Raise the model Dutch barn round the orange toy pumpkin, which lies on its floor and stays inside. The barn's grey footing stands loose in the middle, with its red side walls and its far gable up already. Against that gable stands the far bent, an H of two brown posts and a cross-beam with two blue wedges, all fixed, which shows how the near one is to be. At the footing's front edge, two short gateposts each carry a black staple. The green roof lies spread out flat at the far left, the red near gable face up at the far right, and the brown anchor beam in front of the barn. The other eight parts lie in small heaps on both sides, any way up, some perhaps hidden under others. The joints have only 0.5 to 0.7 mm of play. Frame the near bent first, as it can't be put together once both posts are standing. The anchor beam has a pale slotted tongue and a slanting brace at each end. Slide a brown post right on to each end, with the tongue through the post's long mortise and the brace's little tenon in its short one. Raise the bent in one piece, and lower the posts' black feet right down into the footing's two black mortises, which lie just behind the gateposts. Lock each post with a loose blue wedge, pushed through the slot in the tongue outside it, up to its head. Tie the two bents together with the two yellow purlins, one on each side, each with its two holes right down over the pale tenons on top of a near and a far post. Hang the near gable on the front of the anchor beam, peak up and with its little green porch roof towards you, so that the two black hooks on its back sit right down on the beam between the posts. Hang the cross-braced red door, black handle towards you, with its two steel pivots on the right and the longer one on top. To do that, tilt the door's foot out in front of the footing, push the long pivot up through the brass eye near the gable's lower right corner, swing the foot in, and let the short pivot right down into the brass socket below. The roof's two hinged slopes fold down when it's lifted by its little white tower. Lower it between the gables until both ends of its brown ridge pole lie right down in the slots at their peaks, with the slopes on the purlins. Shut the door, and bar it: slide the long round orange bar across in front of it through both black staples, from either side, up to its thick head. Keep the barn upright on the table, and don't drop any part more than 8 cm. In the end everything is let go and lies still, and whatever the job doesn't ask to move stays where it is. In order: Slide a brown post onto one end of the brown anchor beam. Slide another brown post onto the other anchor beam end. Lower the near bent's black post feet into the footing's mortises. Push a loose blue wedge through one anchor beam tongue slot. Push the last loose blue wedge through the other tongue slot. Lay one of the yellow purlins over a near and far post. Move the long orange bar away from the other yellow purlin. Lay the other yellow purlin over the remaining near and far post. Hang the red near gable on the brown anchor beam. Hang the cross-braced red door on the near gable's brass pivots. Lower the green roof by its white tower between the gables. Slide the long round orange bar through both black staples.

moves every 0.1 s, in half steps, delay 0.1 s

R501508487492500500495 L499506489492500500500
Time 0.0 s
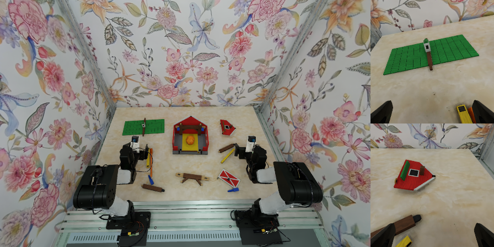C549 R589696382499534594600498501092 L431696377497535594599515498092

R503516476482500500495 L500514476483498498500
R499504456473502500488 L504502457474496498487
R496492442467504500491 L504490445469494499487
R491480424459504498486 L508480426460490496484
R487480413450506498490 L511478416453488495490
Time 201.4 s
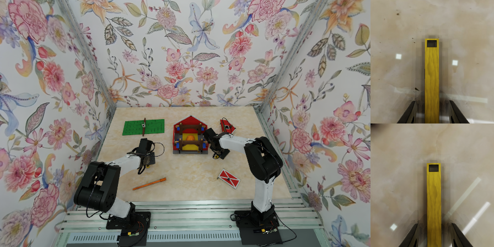C549 R558714377534588532568501427037 L444714363492588547599500515035

hold
hold
hold
hold
R499500499499498501463 L500500500499500499464
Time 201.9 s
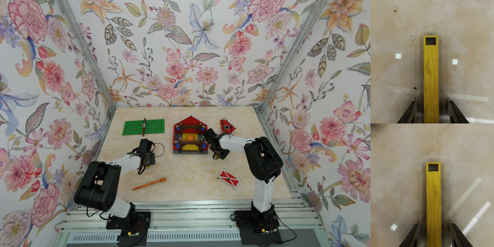C549 R558714377534588533568501427037 L444715363493588546599500514035

R499500499499498501463 L500500500499500499464
R499500499499498501484 L500500500499500499485
R500500497497498500486 L500500500499498501486
R500500497497498500486 L500500500499498501486
R500500497497498500486
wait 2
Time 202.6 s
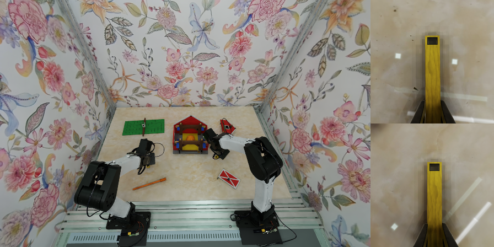C549 R558714377534588533568501427015 L444715363493588546599500514015

hold
R500500497 L497500497
R490482502501498501490 L497484503503498500490
R483464507504498504490 L501468511506498500490
R486452504 L499460507504500498490
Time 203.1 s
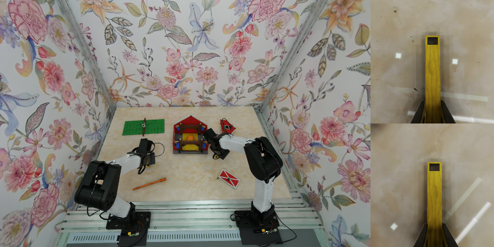C549 R558714377533588533569501427015 L444715363493589546599501515015

R492442503504498501490 L499454504504500498490
R489426501506490500490 L504446504506500500490
R483414498506484500490 L512440505504500501490
R474400493507472501490 L522438512503500503490
R466392490508464500490 L531438517501502501490
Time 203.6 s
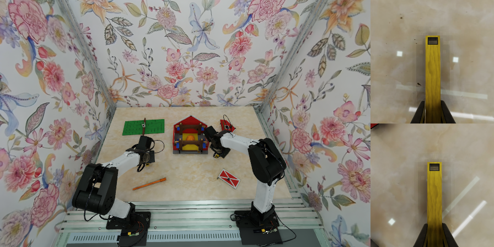C549 R557707375531590531572499431015 L445709363492590544599502515015

R467402489506456497490 L541436523500502500490
R467414492503454494490 L545436527499502499490
R460420502504452493490 L553436531497504500490
R450416511505450494490 L556438534499506501490
R436410526508448500490 L556436534500506500490
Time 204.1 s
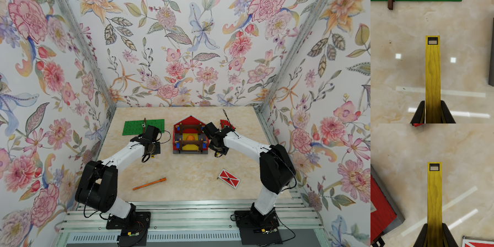C549 R550694372523590537588497453015 L455696370494590544599501511015

R429406533511448502490 L553436537503506500490
R429412543511452502490 L546442533
R427424548511454502490 L541448532503504500490
R447452535508468500490 L525466517
R454472533506474497490 L522470514
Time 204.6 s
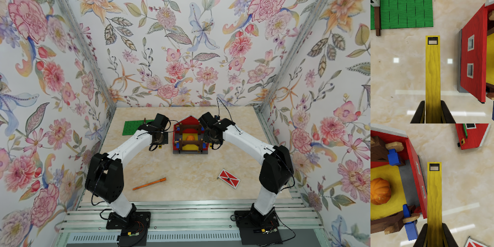C549 R537679379507589545598502481015 L465685378497589546600500506015

R455476535504476498490 L522470514503502500490
R450470544507478501490 L528466523
R451468542509480502490 L528464523507502498490
R459472539509484502490 L522468520506502500490
R466478537509488502490 L519472517
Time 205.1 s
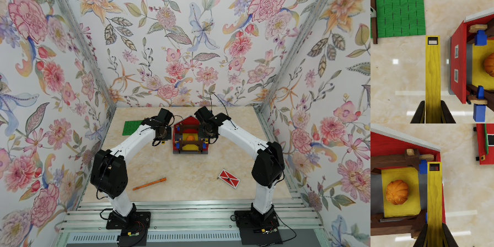C549 R530677385501589546600501495015 L470680381498589546600500504015

R472482534509490502490 L516476515
R476484532509492502490 L516478515506502500490
R479486529509496502490 L515480511
R480488531510498504490 L513480512
R486492528510500504490 L513480512
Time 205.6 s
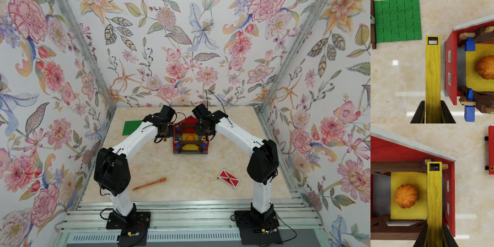C549 R526677389498589546600501502015 L472677383498589546600500503015

R487494526510500504490 L513480512
R487494526512502505490 L512482511
R487496526512502505490 L512482511
R490502523510502504490 L513482512507500498490
R493506520507502501490 L513480512507502498490
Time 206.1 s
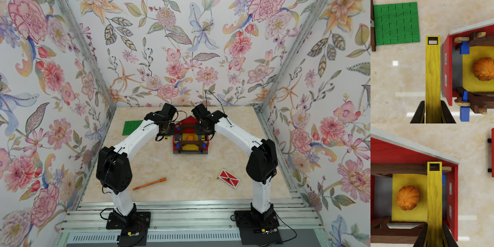C549 R525677390497588547600502503015 L474675385499589546600500503016

R495506517507502501490 L511484512507502498490
R494502519507502501490 L509484511506500497490
R494498516509504502490 L508488510
R492494517509504502490 L507490507
R494494519509504502490 L507490507
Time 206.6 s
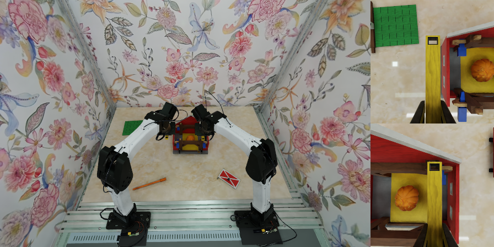C549 R525679390497589546600501504015 L474674386499588547600500502016

R495494517509504502490 L507490507
R495494517507504501490 L506490508
R498496511506504503490 L506490505
R502496510 L505492507
R502492507 L503494506
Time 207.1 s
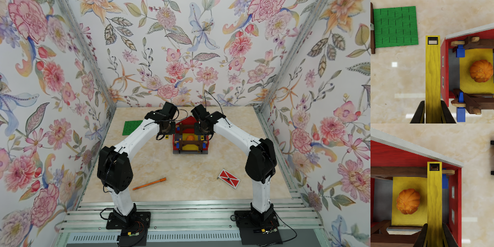C549 R524679392496588548600502504015 L475673386499588548600500502016

R500494503 L502496504
R501496501
R500496500
hold
hold
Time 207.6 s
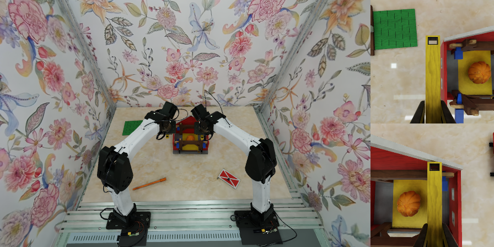C549 R524679392497587549600503502015 L475673387500587549600499502016

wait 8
R500500500499500499490
R501504499
R501512499
R503522497496498496490
R501526499494500495490
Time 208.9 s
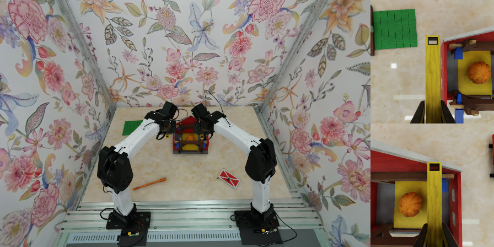C549 R523678393496587550600503502016 L475673387500587549600499502016

R501530499494498495490
R500532500494498495490
R500530503496500496490
R501530499
R503532497
R503530497
